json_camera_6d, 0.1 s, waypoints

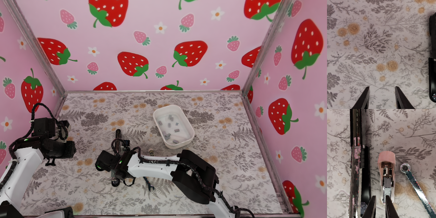R -172 262 854, -16 24 96, 99 5 15, 16. L -403 179 820, 0 27 96, 100 -2 1, 39. Camera 885, 0 -64 -77
{"right": {"position": [-0.172, 0.262, 0.854], "rotation": [0.010, -0.970, 0.244, 0.987, 0.049, 0.152], "gripper": 0.016}, "left": {"position": [-0.403, 0.179, 0.820], "rotation": [-0.017, -0.963, 0.271, 1.000, -0.015, 0.008], "gripper": 0.039}}

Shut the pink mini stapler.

{"right": {"position": [-0.167, 0.266, 0.854], "rotation": [-0.002, -0.967, 0.254, 0.991, 0.032, 0.129], "gripper": 0.016}, "left": {"position": [-0.404, 0.179, 0.820], "rotation": [-0.019, -0.962, 0.274, 1.000, -0.017, 0.010], "gripper": 0.040}}
